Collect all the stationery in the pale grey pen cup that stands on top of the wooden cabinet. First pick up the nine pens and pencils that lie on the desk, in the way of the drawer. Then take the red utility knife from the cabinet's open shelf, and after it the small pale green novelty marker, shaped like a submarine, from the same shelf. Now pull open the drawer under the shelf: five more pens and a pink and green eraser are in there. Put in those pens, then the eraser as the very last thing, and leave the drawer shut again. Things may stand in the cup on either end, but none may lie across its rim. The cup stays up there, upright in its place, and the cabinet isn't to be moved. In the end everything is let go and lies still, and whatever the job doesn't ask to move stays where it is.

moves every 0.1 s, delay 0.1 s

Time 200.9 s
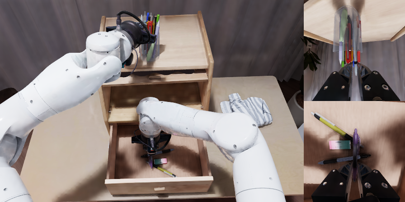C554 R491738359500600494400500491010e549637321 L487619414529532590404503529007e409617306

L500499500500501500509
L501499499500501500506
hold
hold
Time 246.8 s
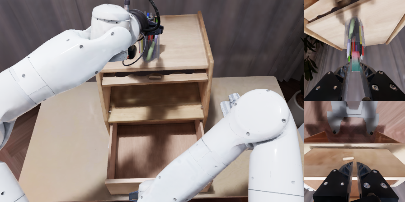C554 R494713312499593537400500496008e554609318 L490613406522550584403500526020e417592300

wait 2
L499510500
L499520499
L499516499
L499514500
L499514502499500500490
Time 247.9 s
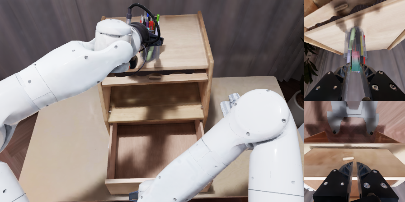C554 R494713312499593537400500496008e554609318 L490623406523551583404500526020e415596302

L499509500499500501490
L499508502496500502490
L500507504493500503490
L500504504495499502490
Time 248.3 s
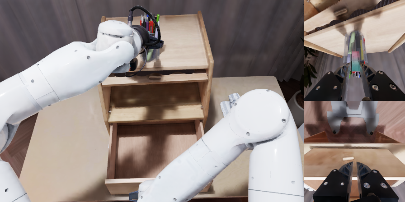C554 R494713312499593537400500496008e554609318 L491627407522557579404499527020e417596303

L499501503498499501514
L498501501499499500509
L498500501500500500506
L498500501
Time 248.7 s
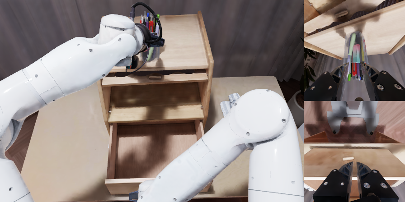C554 R494713312499593537400500496008e554609318 L491627407522559578404500527029e419595303

hold
hold
hold
hold
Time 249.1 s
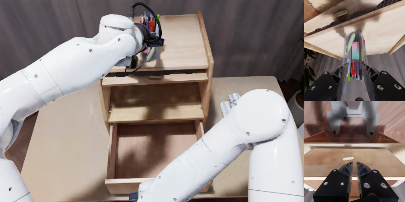C554 R494713312499593537400500496008e554609318 L491627408521558578404499527029e418595303

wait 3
R500500513501500500500 L500497499
R500500525502500500500 L500493498
R500499535503501500500 L498490493
R500499538503501500500 L496487489
R500498542504501501500 L496487488
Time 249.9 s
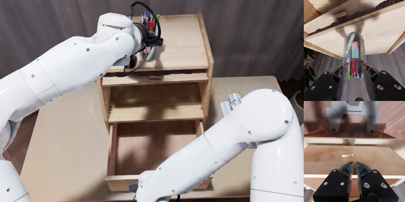C554 R494714321499592539400501495008e556609318 L490626406521559578404499527029e417595302

R500498530503501501500 L498490491
R501498530503501500500 L494492486
R500499534503500500500 L489492479
R500497542505501501500 L487490476
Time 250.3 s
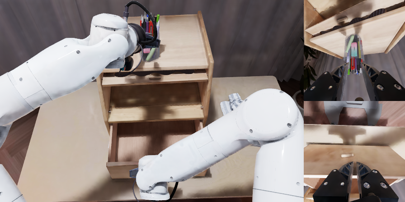C554 R493714333498591542400501494008e558608317 L487623400521559578404499526029e414593299

R501497530504502500500 L492492483
R501498530503502500500 L488495482501500500521
R500499534503500500500e504507501 L481497477500500500521
R500499540504501500500e504508502 L477496474500500500513
